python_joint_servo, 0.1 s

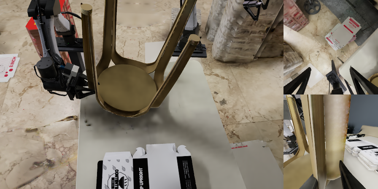R joints 9 124 64 65 -75 7, 425 -74 911, 9 100 3, 100 -9 -2, 34. L joints 70 77 100 -85 8 13, 113 563 1055, 28 40 -87, 82 -57 1, 92. Camera 957 133 1597, -59 -3 -80, -6 100 1
right.servo_j([0.163, 2.160, 1.119, 1.140, -1.314, 0.123])
right.gripper.move(0.034)
left.servo_j([1.226, 1.345, 1.743, -1.481, 0.137, 0.229])
left.gripper.move(0.092)

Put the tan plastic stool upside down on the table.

right.servo_j([0.159, 2.219, 1.061, 1.170, -1.255, 0.089])
right.gripper.move(0.030)
